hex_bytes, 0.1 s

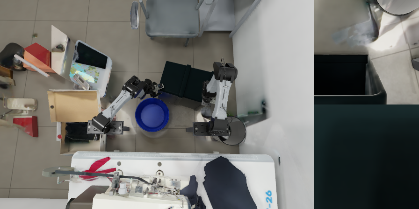R 18 1364 351, 73 64 23, 28 2 -96, 72. L 398 1268 225, 35 93 -9, -27 0 -96, 0. Camera 1705, 0 99 16, 100 0 0

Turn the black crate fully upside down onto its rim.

800800800800800800454800800800800800800FEA
